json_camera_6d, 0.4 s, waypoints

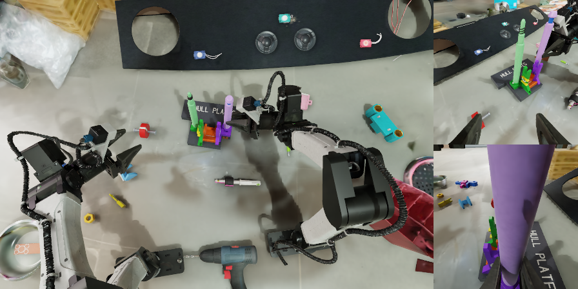R 42 -78 753, -95 -7 30, 17 -94 31, 21. L -229 -11 639, 65 -54 54, 73 65 -21, 60. Camera 829, 0 -31 -95
{"right": {"position": [0.042, -0.078, 0.753], "rotation": [-0.263, -0.344, -0.901, 0.165, -0.936, 0.309], "gripper": 0.021}, "left": {"position": [-0.229, -0.011, 0.639], "rotation": [0.235, -0.527, -0.817, 0.726, 0.654, -0.213], "gripper": 0.060}}

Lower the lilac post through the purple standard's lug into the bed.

{"right": {"position": [0.042, -0.073, 0.770], "rotation": [-0.270, -0.348, -0.898, 0.171, -0.935, 0.311], "gripper": 0.000}, "left": {"position": [-0.229, -0.011, 0.639], "rotation": [0.236, -0.528, -0.816, 0.727, 0.653, -0.213], "gripper": 0.060}}
